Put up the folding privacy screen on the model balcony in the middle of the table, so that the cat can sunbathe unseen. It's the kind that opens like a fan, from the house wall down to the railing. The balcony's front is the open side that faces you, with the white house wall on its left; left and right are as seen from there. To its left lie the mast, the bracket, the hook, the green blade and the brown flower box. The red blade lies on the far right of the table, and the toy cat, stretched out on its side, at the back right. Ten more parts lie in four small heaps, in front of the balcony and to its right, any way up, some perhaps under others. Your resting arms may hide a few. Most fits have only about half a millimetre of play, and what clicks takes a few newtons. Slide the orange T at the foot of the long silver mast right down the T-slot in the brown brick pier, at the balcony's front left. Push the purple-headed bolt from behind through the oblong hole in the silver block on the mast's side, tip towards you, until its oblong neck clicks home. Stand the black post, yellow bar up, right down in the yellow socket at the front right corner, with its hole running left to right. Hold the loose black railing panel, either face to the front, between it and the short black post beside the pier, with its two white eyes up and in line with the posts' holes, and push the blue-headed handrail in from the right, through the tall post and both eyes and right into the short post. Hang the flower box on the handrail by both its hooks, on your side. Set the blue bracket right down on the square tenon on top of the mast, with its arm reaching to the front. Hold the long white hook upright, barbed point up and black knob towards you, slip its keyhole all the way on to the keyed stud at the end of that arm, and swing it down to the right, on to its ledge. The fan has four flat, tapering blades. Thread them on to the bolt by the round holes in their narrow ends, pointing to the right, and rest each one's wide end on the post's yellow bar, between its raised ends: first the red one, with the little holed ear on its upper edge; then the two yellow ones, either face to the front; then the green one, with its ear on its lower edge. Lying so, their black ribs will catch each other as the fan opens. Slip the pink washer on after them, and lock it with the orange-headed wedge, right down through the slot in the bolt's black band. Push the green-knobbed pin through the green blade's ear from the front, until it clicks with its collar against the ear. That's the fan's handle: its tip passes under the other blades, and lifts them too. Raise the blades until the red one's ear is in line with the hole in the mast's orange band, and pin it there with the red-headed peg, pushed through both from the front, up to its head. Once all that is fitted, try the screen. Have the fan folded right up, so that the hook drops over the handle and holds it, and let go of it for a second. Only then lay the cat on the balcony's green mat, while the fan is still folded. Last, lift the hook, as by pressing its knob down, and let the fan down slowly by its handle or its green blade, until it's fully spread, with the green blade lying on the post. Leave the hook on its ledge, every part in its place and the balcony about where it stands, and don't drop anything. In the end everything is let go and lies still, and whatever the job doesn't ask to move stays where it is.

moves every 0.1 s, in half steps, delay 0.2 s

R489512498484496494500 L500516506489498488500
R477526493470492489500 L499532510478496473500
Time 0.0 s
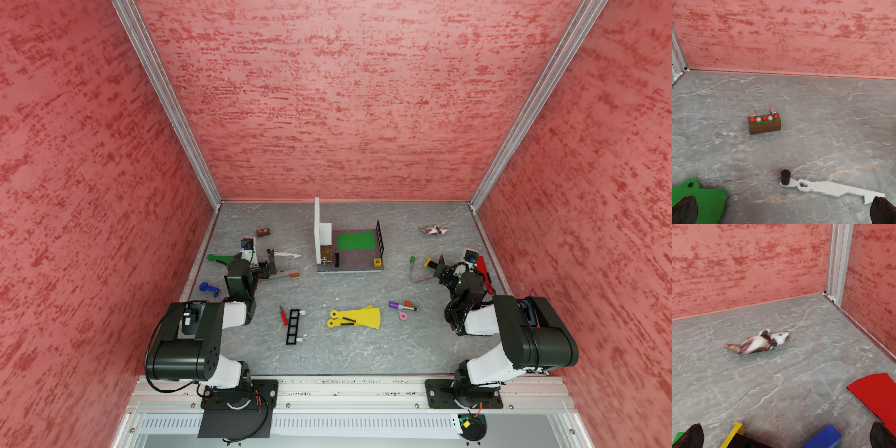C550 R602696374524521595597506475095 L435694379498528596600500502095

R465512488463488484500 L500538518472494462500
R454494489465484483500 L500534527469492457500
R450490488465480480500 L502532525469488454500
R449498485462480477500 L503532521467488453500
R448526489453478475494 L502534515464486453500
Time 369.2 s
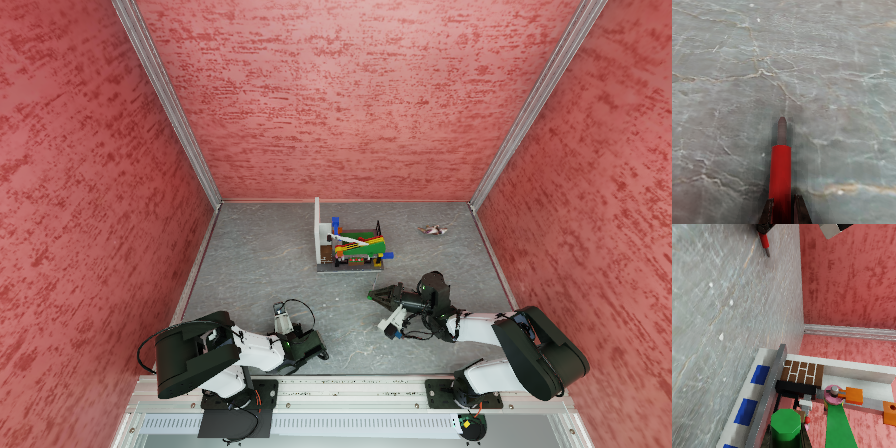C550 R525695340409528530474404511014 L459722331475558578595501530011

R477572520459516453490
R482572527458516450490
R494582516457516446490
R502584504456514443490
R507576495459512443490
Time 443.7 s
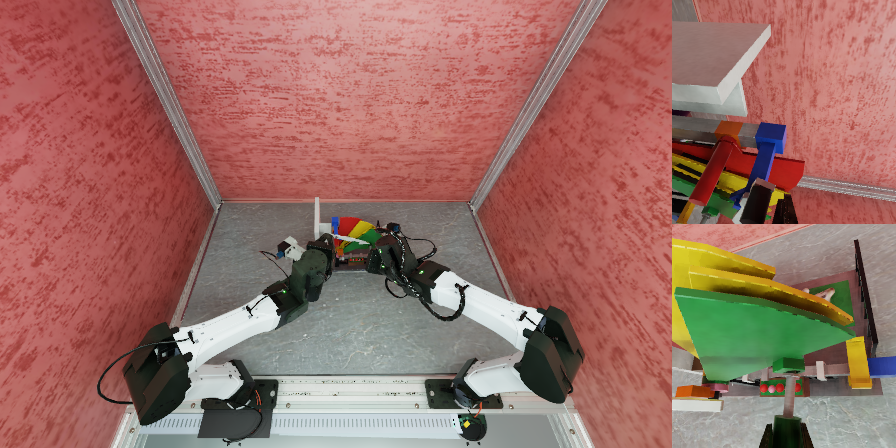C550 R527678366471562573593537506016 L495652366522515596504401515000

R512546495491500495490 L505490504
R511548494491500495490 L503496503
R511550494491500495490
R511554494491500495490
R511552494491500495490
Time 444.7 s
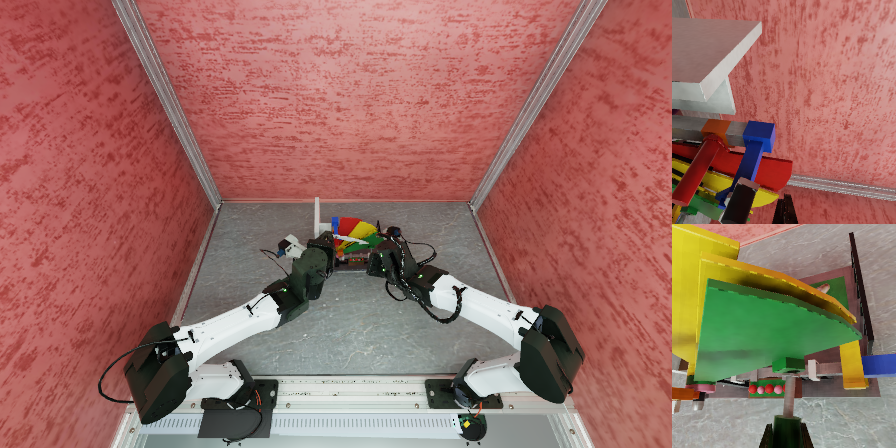C550 R528681366471561573593537506016 L496650366522514597503401513000

R508562494490500494490
R505562491488498492490
R502560491488498492490
R502558491488498492490
R502556491488498492490
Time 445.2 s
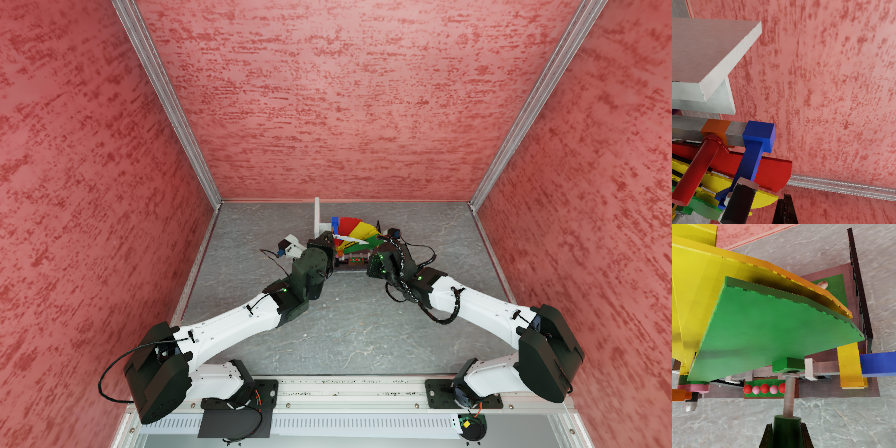C550 R528683366471561574593537506016 L496650366522514597503401513000

R502554491488498492490
R501552490490498494490
R501550490490498494490
R501550490490498494490
R501542490490498494490
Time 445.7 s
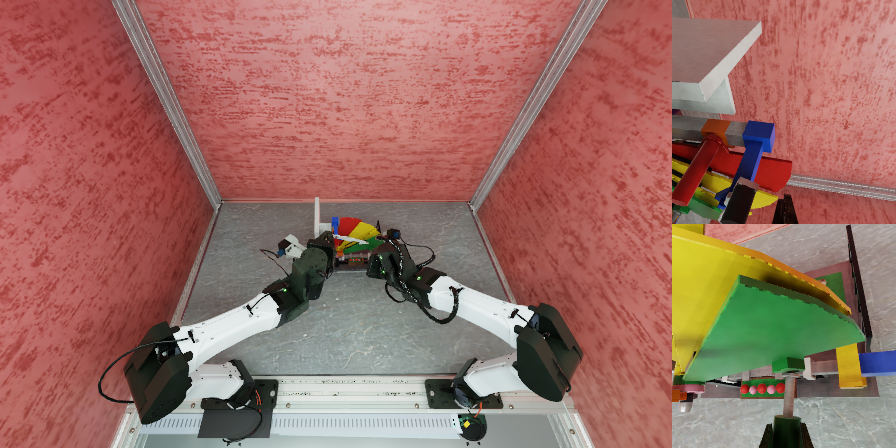C550 R528685366471562573593537505016 L496650366522514597503401513000

R501526490493498496490
R499512492496498499490
R499510492
R499508492
R500506494
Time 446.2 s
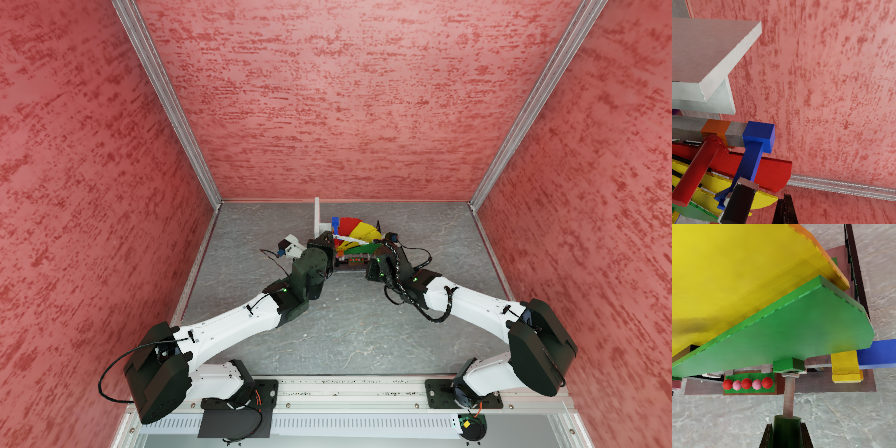C550 R529690365473564571594535504016 L496650366522514597503401513000

R501504496
R503504497
R501504496
R501504496
R501504496
R503504497
R503504497
R503504497
R503502497
R501502496
R501502496
R501502496
R503502497
R503502497
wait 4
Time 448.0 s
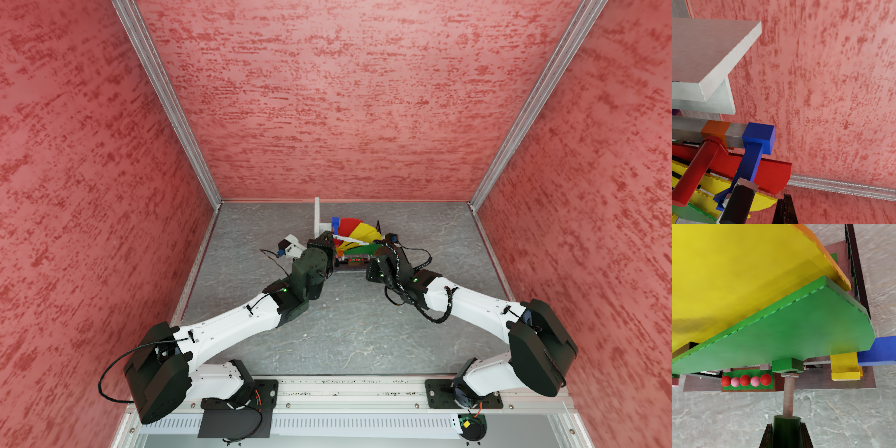C550 R529690365473565571594535504016 L496650366522514597503401513000

R500502500
R500500503501500498490
R502498504
R505498507502502501490
R506498508
R506498508
R506498508
R506498511
R506498511
R506498511
R506498511
R506498511
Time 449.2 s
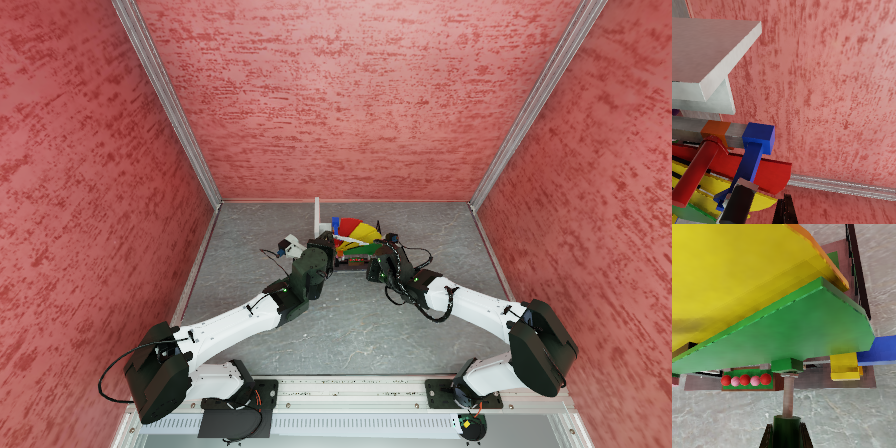C550 R529690365472565570593535505015 L496650366522514597503401513000

R505498510
R505498510
R503498508
R503498508
R503498508
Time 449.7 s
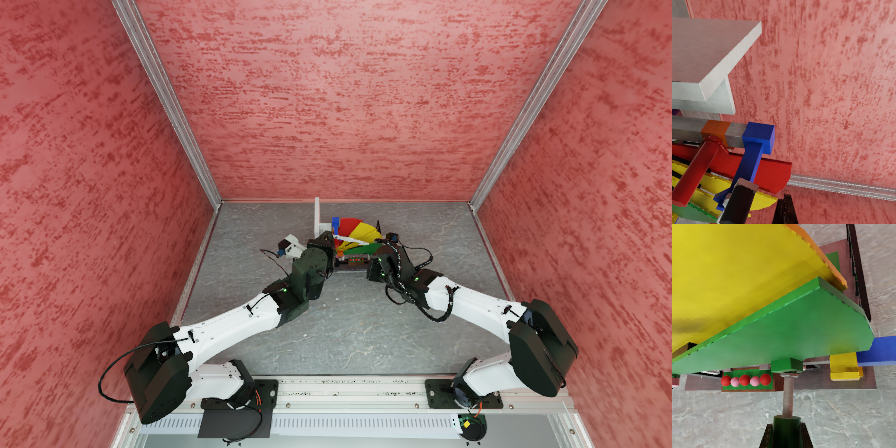C550 R529690365471565570593536505015 L496650366522514597503401513000

R503498508
R503498505
R503498505
R502498504
R502498504
R503498503
R503498503
R503498503
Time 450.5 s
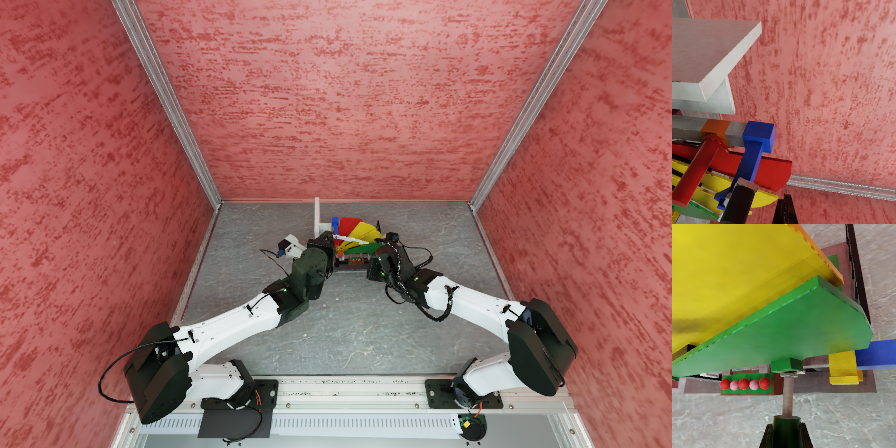C550 R529690366472565571593536505015 L496650366522514597503401513000

R503498503
R503498503
hold
hold
hold
hold
hold
R500500500
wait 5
R500500500500500500514
R498500499500498500505
hold
R478498492496490507495
R475498489496488507500
R475498489496488507500
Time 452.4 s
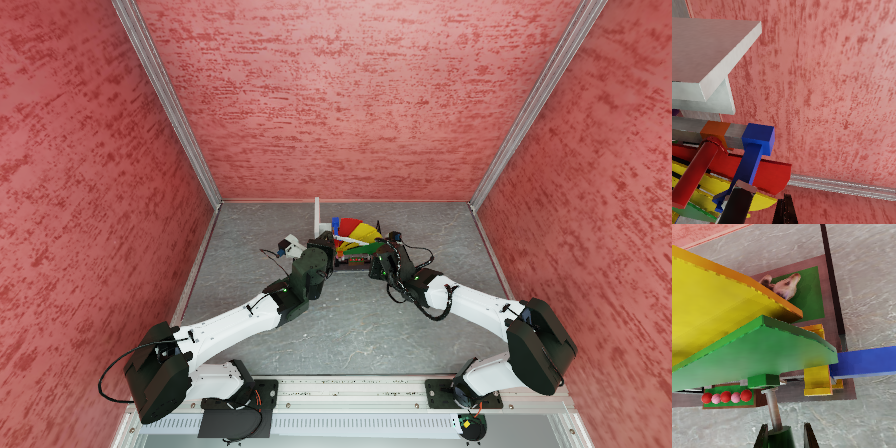C550 R532690368478564573595532501020 L496650366522514597503401513000

R479498490496490507500
R482498493498492506512
R488498495499494504512
R491496498500496503507
R496496499
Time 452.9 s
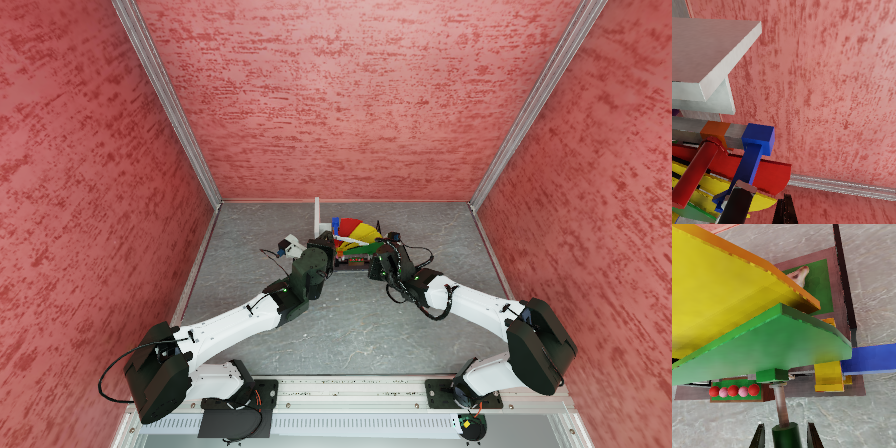C550 R531690367474565571594534503028 L496650366522514597503401513000

R497496500
R499496502
R499496502
R499496502
R499496502
R499496502
R499496502
R499496502
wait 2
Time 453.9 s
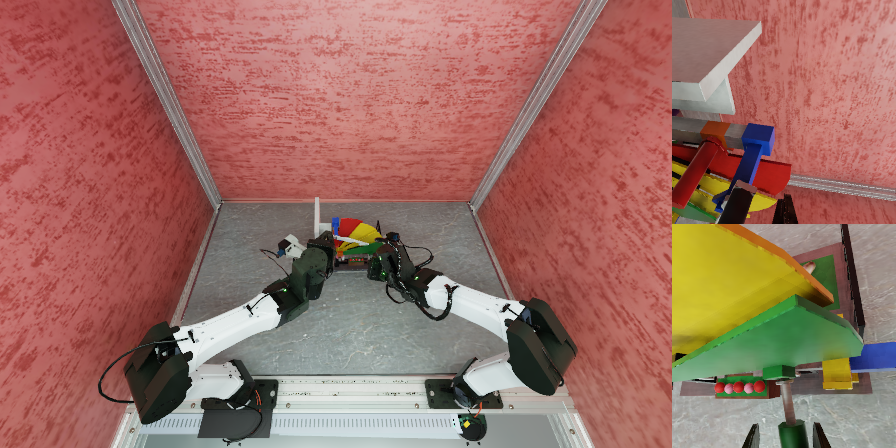C550 R530690366472565571593536504031 L496650366522514597503401513000

hold
R514504478495504496500 L484506478496494502514
R525508456491506492500 L469512457492490503506
R536492444491506492500 L466498444495492503515
R543474442494506495500 L461488442497494503510
R547468440495506496510 L466492454497494503524
R547476437495506496509 L472504465496496507517
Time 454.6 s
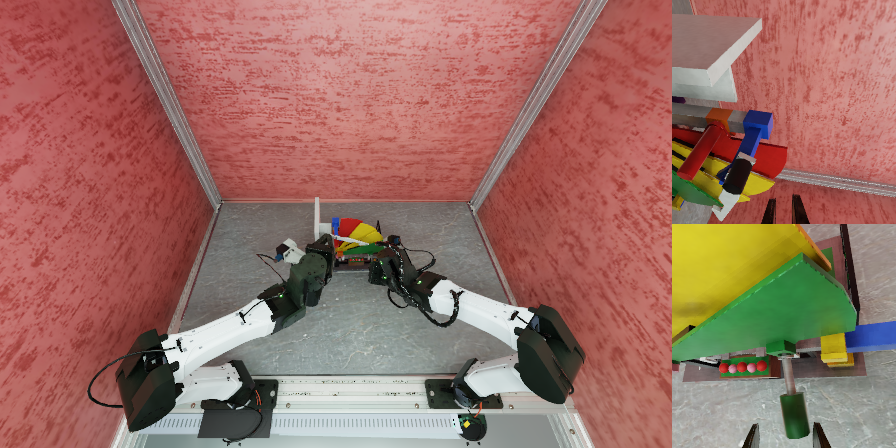C550 R531688362473566570594534505031 L495647360523514596502401514013

R545490439491506495505 L477514475495496509509
R537506458490506494500 L480518483495496509500
R530510465491506495511 L482516484495496506516
R525510466491504495511 L483514486496496505516
R523506464494502498506 L483512486497496503509
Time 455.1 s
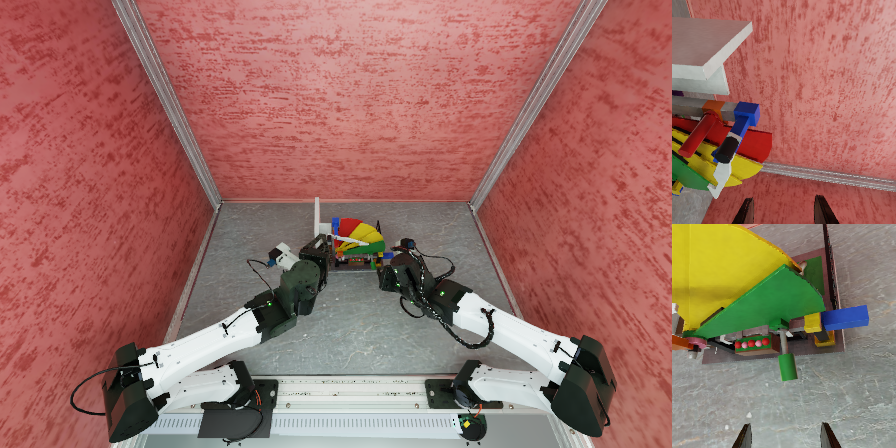C550 R536679352472564572593535505045 L492643354523513596502401513041

R522500469 L484510488
R521504473 L484510488
R518506476495504496500 L485512490
R518508476495504496500 L485512490
R520506477 L485512490
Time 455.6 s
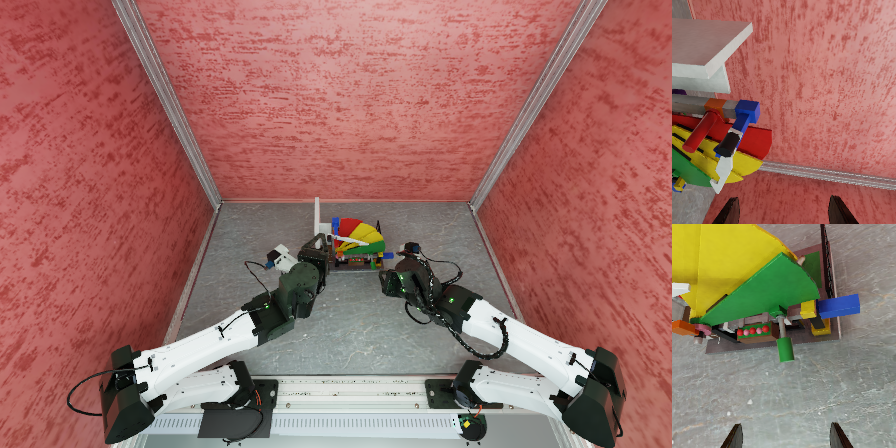C550 R537677348471564572593536506050 L492643353523513596502401513049

R518506479496504499500 L485510490
R517510486496504499500 L485510492
R515514489495504496500 L486512495
R512516492495504496500 L486512495
R512516492495504496500 L487512497
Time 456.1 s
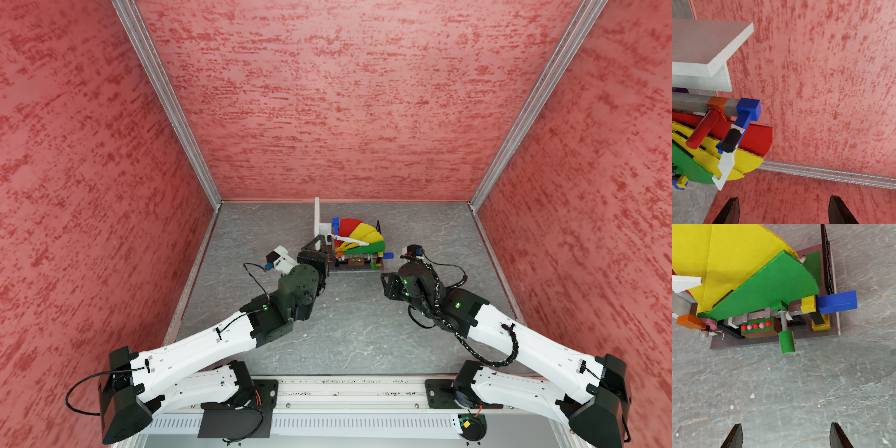C550 R538675345470563572593537507050 L492643352523514596503401513049

R512516495494504498500 L487512497
R512516495494504498500 L490512496
R511512496494504498500 L491512498
R508508497 L496508499
R506504500 L498504499
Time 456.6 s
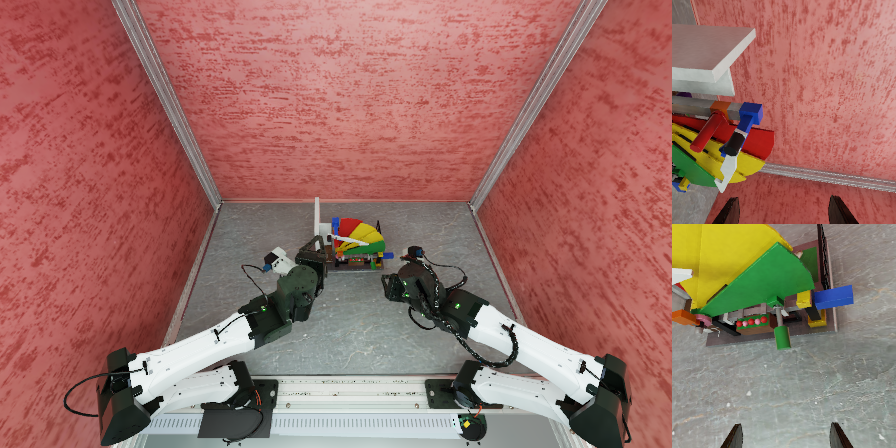C550 R539677345471564571593536506050 L490643351522514597503401514049

hold
hold
hold
hold
hold
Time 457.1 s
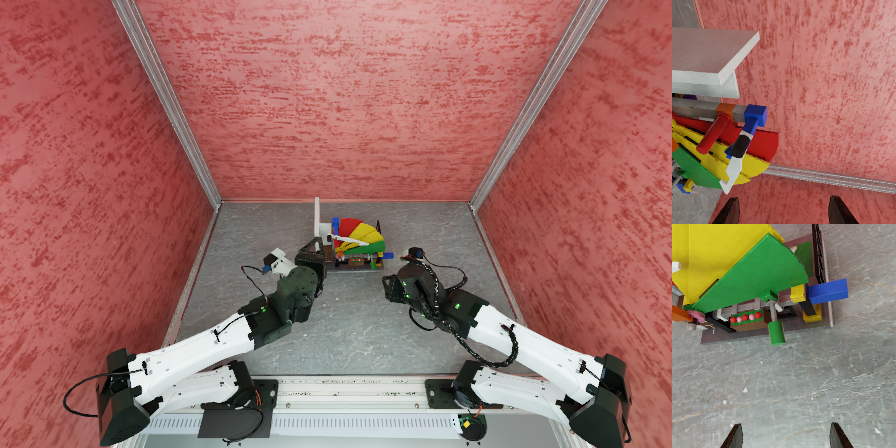C550 R540678344472565570593535504050 L490644351521515597503401514049

hold
hold
hold
hold
hold
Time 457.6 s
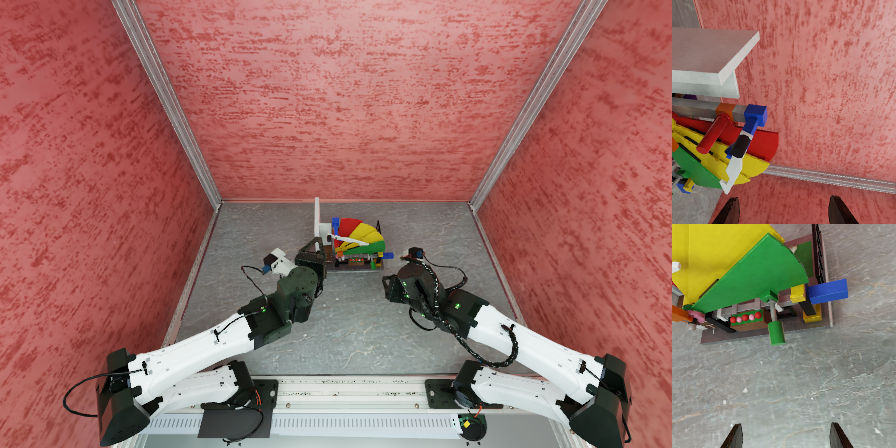C550 R540678344472565570593535504050 L490644351521515597503401514049

hold
hold
hold
hold
hold
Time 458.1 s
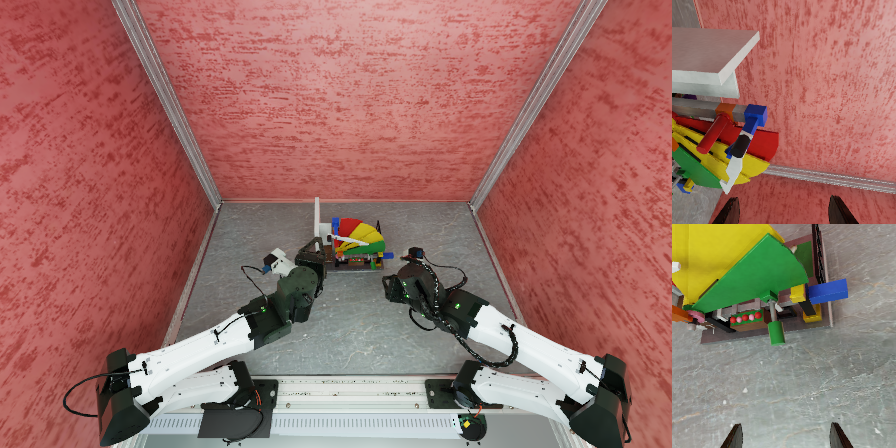C550 R540678344472565570593535504050 L490644351521515597503401514049

done
